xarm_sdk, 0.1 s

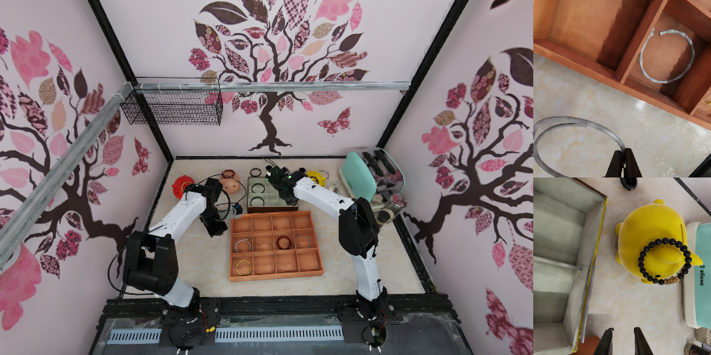R 421 -109 125, 53 -41 -74, 19 -80 57, 17. L 250 221 99, -6 -13 -99, -86 -50 12, 4. Camera -123 47 883, 64 -1 -77, -1 -100 0
right.set_servo_cartesian([421.1, -108.9, 125.1, 142.3, -20.0, 28.4])
right.set_gripper_position(155)
left.set_servo_cartesian([249.6, 221.4, 99.5, 173.1, -4.8, -59.1])
left.set_gripper_position(38)

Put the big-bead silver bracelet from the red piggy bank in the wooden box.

right.set_servo_cartesian([452.3, -136.4, 135.2, 133.6, -16.8, 31.1])
right.set_gripper_position(149)
left.set_servo_cartesian([211.0, 144.6, 107.5, 169.5, -4.9, -59.3])
left.set_gripper_position(0)
